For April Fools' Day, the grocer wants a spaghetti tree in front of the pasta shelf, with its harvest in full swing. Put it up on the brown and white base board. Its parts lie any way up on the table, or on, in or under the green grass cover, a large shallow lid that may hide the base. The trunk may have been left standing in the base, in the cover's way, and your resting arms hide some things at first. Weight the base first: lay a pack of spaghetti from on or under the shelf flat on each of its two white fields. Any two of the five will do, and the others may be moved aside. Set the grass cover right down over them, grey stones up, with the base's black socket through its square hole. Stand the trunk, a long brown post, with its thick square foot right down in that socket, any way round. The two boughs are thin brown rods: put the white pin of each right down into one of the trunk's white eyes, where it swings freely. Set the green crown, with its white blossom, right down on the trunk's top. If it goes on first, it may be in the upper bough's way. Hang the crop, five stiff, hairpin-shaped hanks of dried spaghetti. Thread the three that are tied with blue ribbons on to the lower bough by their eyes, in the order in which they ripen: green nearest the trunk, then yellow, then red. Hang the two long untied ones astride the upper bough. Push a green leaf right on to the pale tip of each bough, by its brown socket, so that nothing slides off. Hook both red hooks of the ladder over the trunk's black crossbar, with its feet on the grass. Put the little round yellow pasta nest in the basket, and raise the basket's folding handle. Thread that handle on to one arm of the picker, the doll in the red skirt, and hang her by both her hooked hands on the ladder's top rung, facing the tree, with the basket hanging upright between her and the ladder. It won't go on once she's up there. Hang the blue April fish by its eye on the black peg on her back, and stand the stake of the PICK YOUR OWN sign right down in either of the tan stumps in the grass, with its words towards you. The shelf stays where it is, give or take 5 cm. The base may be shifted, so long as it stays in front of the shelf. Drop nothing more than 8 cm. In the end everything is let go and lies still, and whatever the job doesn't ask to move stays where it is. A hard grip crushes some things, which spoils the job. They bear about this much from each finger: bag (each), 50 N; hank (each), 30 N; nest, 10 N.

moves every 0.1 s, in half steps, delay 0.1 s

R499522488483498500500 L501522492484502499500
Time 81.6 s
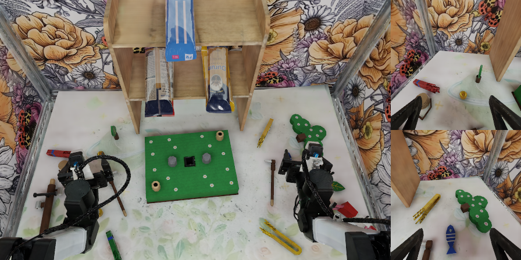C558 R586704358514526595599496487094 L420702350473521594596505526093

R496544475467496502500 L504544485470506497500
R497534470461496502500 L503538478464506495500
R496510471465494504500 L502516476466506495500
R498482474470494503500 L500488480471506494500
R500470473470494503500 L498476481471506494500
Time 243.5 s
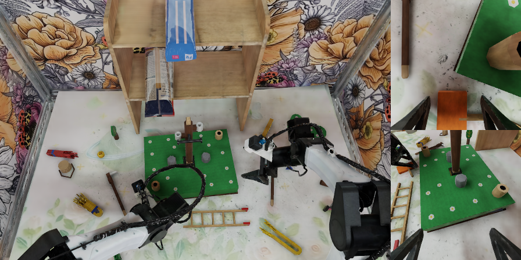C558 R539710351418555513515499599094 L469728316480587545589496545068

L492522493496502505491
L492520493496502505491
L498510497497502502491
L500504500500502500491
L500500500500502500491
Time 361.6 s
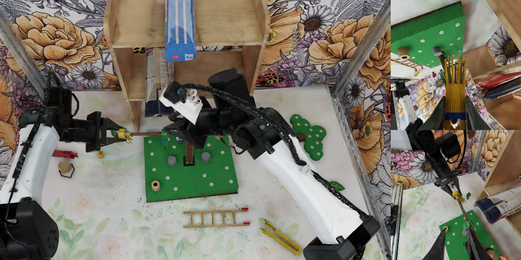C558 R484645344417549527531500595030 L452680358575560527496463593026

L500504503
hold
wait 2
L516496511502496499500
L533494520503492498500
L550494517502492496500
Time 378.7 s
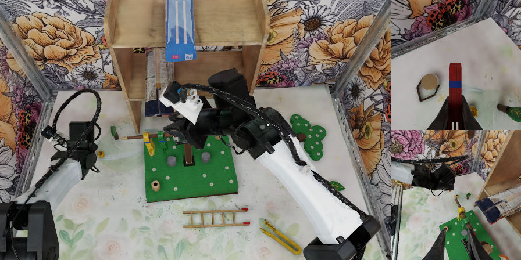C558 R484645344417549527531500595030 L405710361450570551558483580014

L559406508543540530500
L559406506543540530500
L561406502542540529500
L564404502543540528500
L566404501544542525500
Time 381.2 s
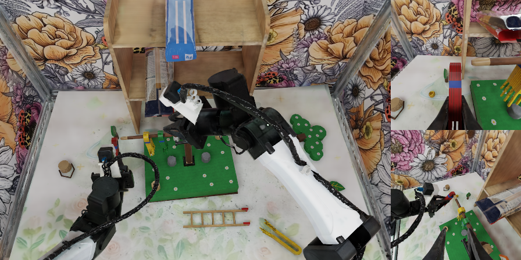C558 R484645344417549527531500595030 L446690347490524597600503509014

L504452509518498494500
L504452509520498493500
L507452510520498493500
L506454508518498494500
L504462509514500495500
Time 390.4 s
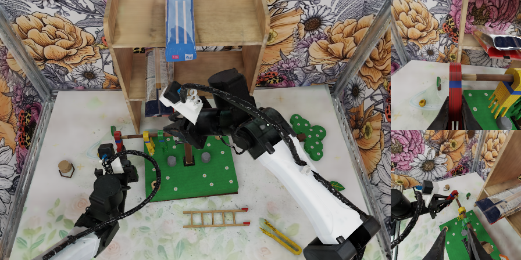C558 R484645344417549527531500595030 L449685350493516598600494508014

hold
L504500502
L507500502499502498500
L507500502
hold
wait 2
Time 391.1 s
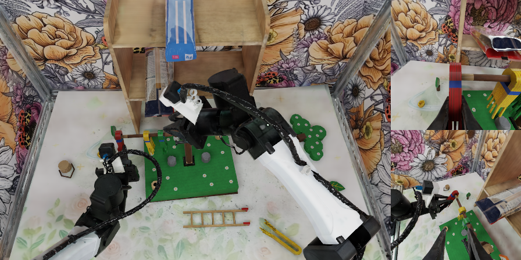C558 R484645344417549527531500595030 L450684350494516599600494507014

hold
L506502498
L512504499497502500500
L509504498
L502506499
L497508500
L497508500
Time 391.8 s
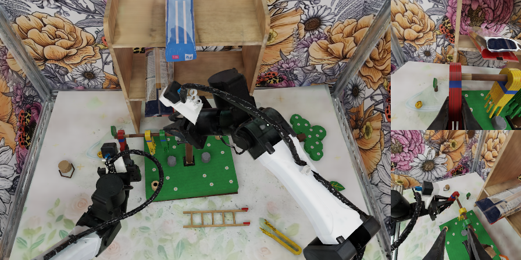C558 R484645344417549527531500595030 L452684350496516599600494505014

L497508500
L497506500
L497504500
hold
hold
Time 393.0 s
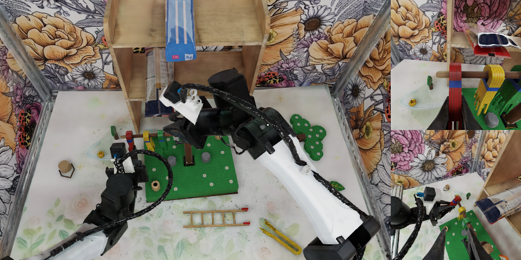C558 R484645344417549527531500595030 L458685350497518598600494504014

L510498500500494500500
L508500501
L510502500500498503500
L512502499
L512500499
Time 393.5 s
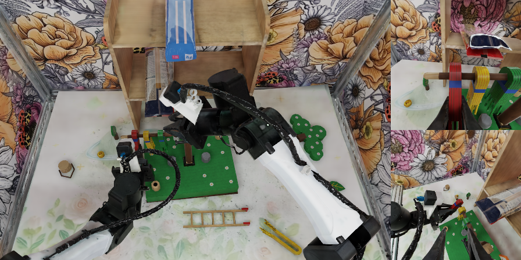C558 R484645344417549527531500595030 L461684350497517598600493504014

L510500500501500502500
L503502498
L498504497
L496502498
L498502497
L498502497
L496502498
L496502498
L496502498
L496502498
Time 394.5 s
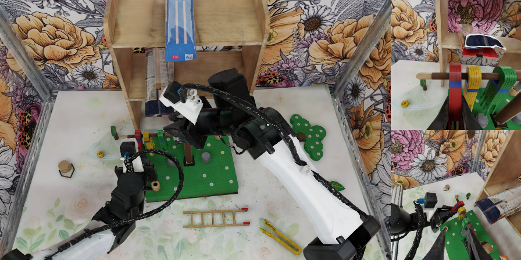C558 R484645344417549527531500595030 L463684351498517599600493503014

L499502498
L499504498
L499504498
L499504498
L499504498
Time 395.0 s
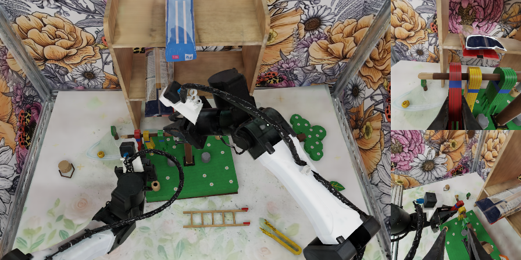C558 R484645344417549527531500595030 L463684350497516599600493504014

L499504498498500501522
L500502500498500501522
L500502500498500501514
hold
hold
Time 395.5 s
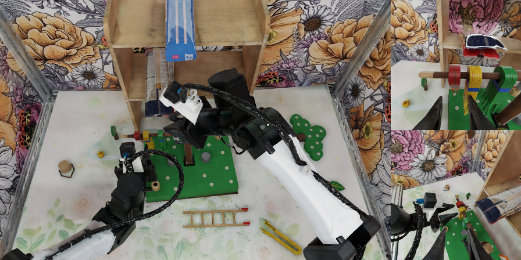C558 R484645344417549527531500595030 L463684350497516599600494504034

hold
hold
hold
hold
hold
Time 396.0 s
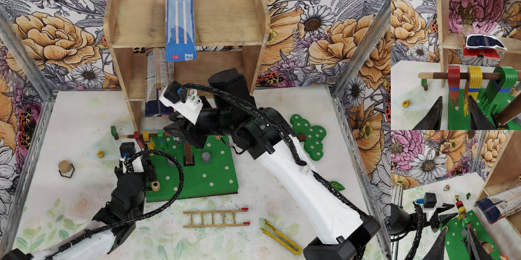C558 R484645344417549527531500595030 L463684350497516599600494504034

hold
hold
hold
hold
hold
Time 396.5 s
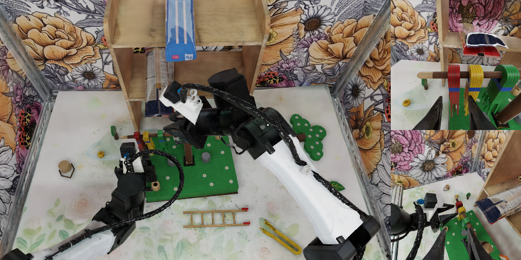C558 R484645344417549527531500595030 L463685350497517598600494504034

hold
L492502476497494500500
L484508452492488503500
L489522428486494505500
L493536418480502507500
L494542435479502506500
L496540448481510504500
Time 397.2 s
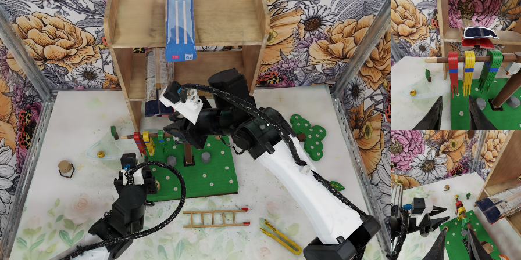C558 R484645344417549527531500595030 L464686340497522598600497504034

L498534457481516502500
L501530454482522499500
L511524454484528495500
L491538484476524498500
L468554514470520503500
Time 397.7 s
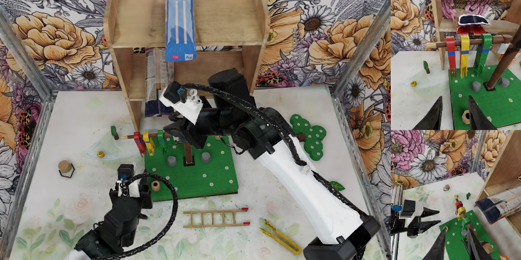C558 R484645344417549527531500595030 L464687332506529596600498494034

L457558530468516507500
L464548535469516506500
L476534538474516502500
L472526546478512501500
L469528546478510501500
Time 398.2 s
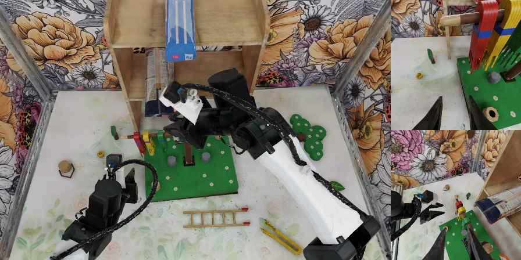C558 R484645344417549527531500595030 L452697339507546588600500493034

L464532549476510501500
L461532552473510500500
L468530547476510501500
L470528550477510500500
L472528556479510498500
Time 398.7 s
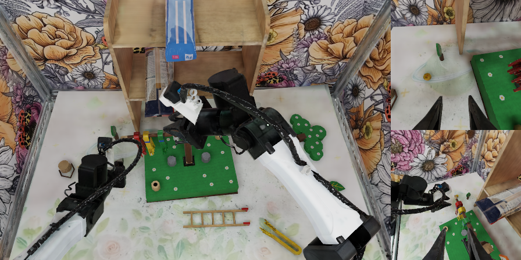C558 R484645344417549527531500595030 L442703349504560580600502493034

L465526566479506498500
L476518545486506498500
L480514547489506498500
L483512548490506497500
L480510560490504497500
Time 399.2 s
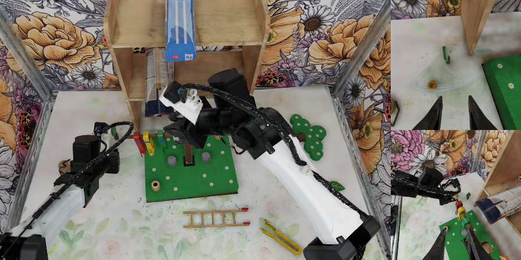C558 R484645344417549527531500595030 L436707360504568573600502493034

L486506541492504496500
L493506530493504498500
L495506526495504496500
L493506530495504496500
L492508526495502496500
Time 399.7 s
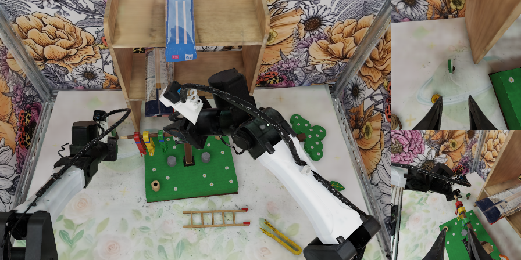C558 R484645344417549527531500595030 L433708369504571570600502492034

L491504522
L494502519
L493500518499500496500
L493502518
L493500520
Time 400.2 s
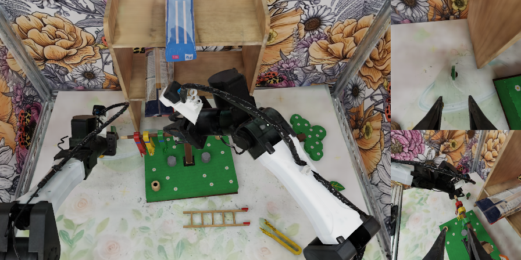C558 R484645344417549527531500595030 L431708373504572570600503492034

L493500518
L494500512
L496502505
L500504503
L501502504
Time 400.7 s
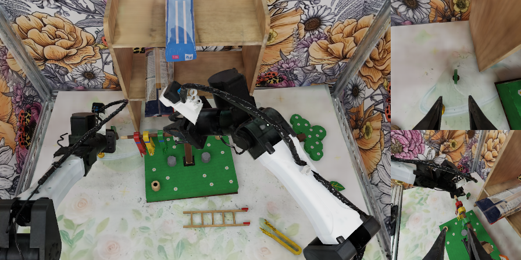C558 R484645344417549527531500595030 L431708375503572570600502493034

L500502503
hold
hold
hold
hold
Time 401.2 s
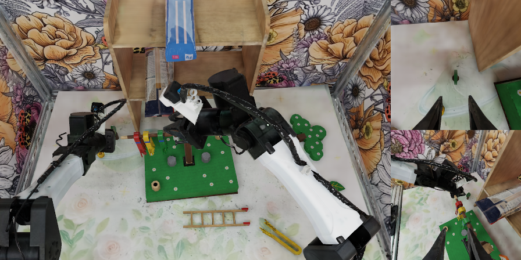C558 R484645344417549527531500595030 L430708375505572569600501492034

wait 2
L502506523512502499500
L505510544522504499500
L504508542522504499500
L502516533514502499500
L501518524510500500500
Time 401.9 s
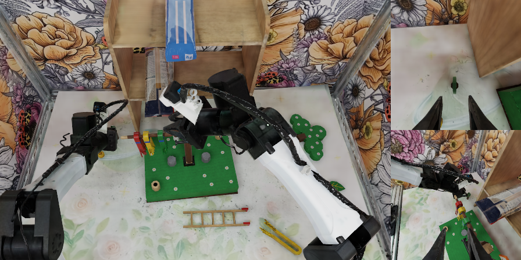C558 R484645344417549527531500595030 L431711379507569572600500491034

L500526520506500501500
L500524520
L501514522
L504502525508500501500
L504492525510500500500
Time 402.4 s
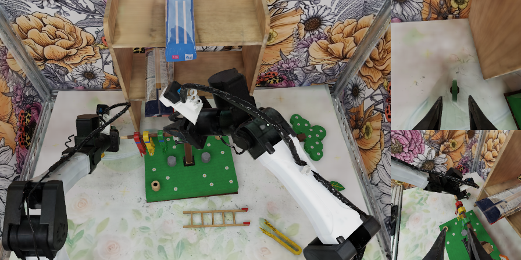C558 R484645344417549527531500595030 L431718382507569572600500491034

L504494522508500501500
L506498521506500501500
L507504520
L506502515
L504498509
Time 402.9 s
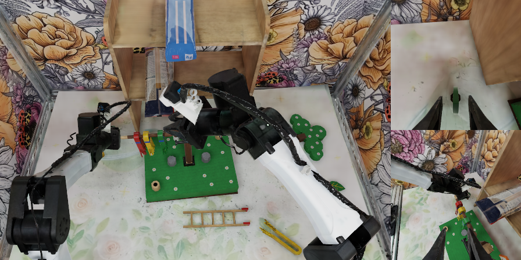C558 R484645344417549527531500595030 L431719385507569572600500491034

L502492509
L502490509506500501495
L504490509506500501495
L504490509506500501494
L503492508506500501494
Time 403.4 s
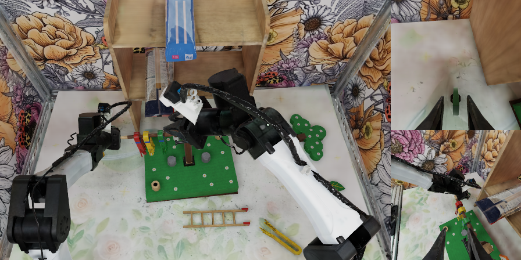C558 R484645344417549527531500595030 L431720385507569572600500491030

L502494506504500499494
L502496503503500500494
L503500500500500500494
L502502499500500500494
L502502499500500500494
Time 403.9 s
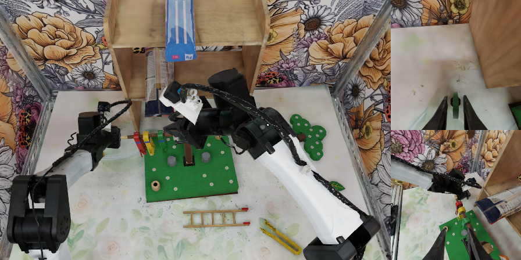C558 R484645344417549527531500595030 L431719386507567574600500490019

L499502498500500500494
L499504498498500501494
L500504497498500501495
L499504496
L500504497
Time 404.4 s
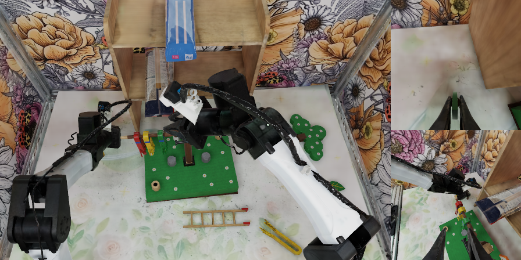C558 R484645344417549527531500595030 L431718386507567574600500490010

L500504497
L500504497
L500504497497500500495
L500504497497500500495
L500504497499500498495
L500504497497500500495
L500504497497500500495
L498504497498500501507
L498504497
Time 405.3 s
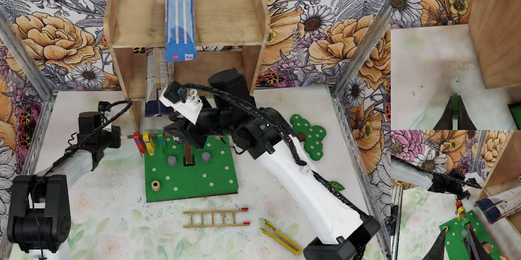C558 R484645344417549527531500595030 L432718386507567574600500490005

L499504498
L500504497
hold
L500502497
L500504497
L500502497
hold
L500504497
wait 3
R493488510510504510500 L506488488492500493500
R486474518518508521500 L512474479487500490500
R486480515521510524500 L516446481490502480500
R490474510523512530500 L518418484497502470500
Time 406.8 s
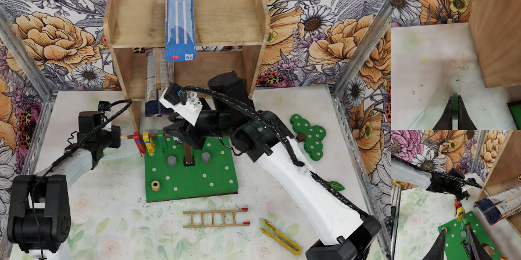C558 R484648345417547529533499595030 L432718385508569572600499490005

R496486501522512529500 L517404482503500458500
R497500492519510528500 L513390488512498449500
R494508489518510527500 L502386489515496444500
R496510491516510528500 L499392486517496440500
R495502494517510530500 L503406478513498438500
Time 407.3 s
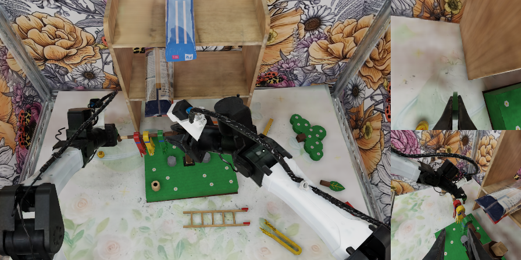C558 R485656344414536536538498593030 L434710381523569569597476492005

R496494495520510530500 L508416471510500437500
R496492495519510528500 L511412474513502438500
R495496494519510528500 L509406476516502438500
R497498492518510527500 L506400475517502440500
R498500494518508527500 L505398476517502440500
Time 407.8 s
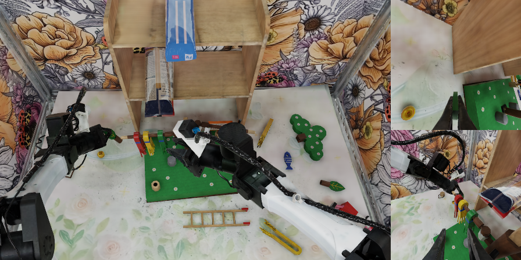C558 R485666341412526541542498591030 L433703374542559569583444498005

R499498496518508527500 L505398476520502440500
R499496496518508527500 L505400474520502440500
R498502494516508528500 L504400472518502441500
R498512494515508526500 L503396470518504441500
R498522497514508525500 L500390470521504442500
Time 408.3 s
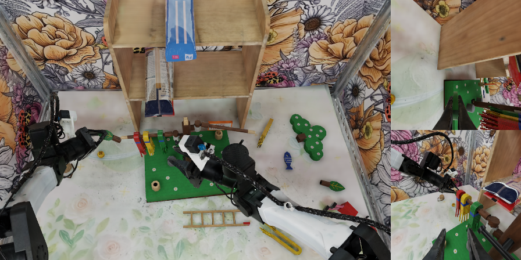C558 R486672338411514544544497590030 L431696369556542571558419502005

R496536498511508522500 L500392467522504443500
R496550498508508517500 L501392464521504444500
R498560497504508515500 L501390462522506446500
R499554498502508513500 L500392457522506449500
R499548498503508510500 L501396454523506450500
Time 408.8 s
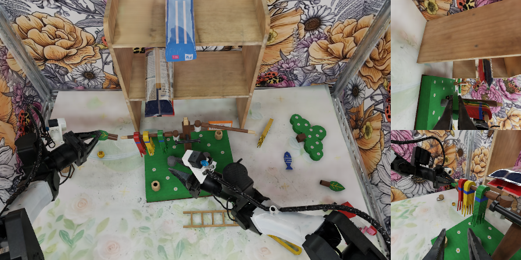C558 R486684336412508546546498589030 L430688363564520574526403503005

R498544497500504507500 L494412459519500456500
R496540495501502504500 L491422464518496461500
R498532497 L490432473517494472500
R498520497 L500450477513494480500
R499508498 L507464480511492484500
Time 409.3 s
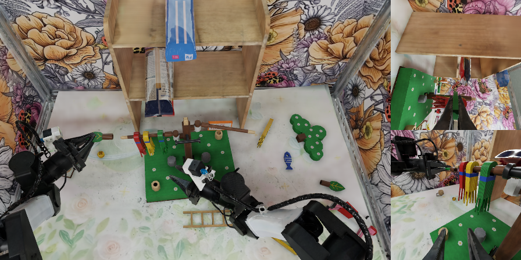C558 R486693336412507547547498588030 L429682358564502576499400503005

R499504498 L508472484510492490500
R500508500 L510466487512494496500
R499510498 L514458489514498499500
R499512498 L515458486517498502500
R500512500 L516458485517500502500
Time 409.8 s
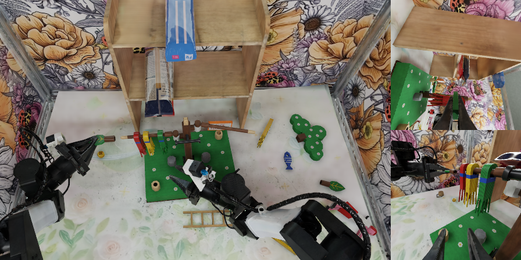C558 R485693335412505547547498588030 L431683356563500578492401507005

R501506502 L516458485515500504500
L515458486515500504500
L510460487515498504500
L506466491515498504500
L501468492512498503500
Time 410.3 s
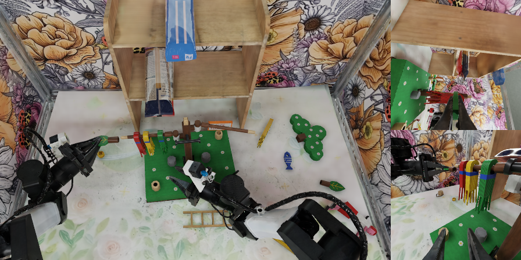C558 R486694335412505548548499588030 L434682355564499577492400506005

L500468493512498503500
L500468493514498505500
L500468493514498505500
L500470493512498503500
L499478496510498503500
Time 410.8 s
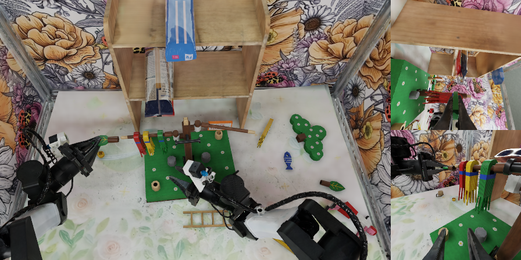C558 R486694335412505548548499588030 L434680354563498577493400503006

L499488498506500501500
L500496500
hold
hold
hold
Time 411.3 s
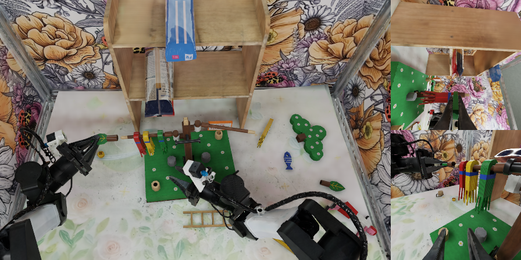C558 R486694335412505548548499588030 L434678354563495577494400499006

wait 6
L504504502
L507504502
L511506504500502500500
L514506505500504500500
L509506506
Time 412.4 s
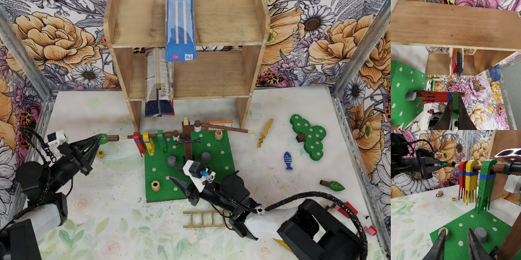C558 R486694335412505548548499588030 L435678354564495577493400499006

L504506505
L501504504
L501502504
L501502504
L501502504
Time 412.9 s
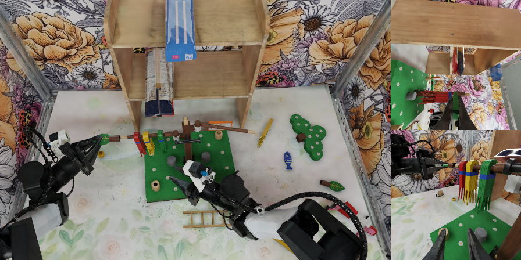C558 R486694335412505548548499588030 L436678354564496576493400500006

hold
L501496502
L501494502
L501494502
L500494503
L498496501
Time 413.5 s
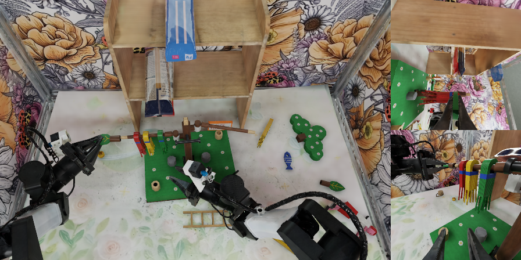C558 R486694335412506548548499588030 L436679354565496576493400500006

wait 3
L503500500
L506500501
L508498501500502500500
L510498500
L508498501500502500500
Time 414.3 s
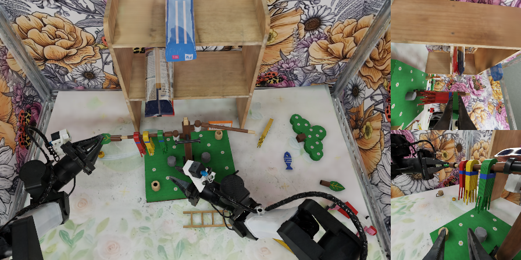C558 R486694335412506548548499588030 L437678355565495576493400500006

L510498503
L510498503500502500500
L510498503
L507500502
L502500503
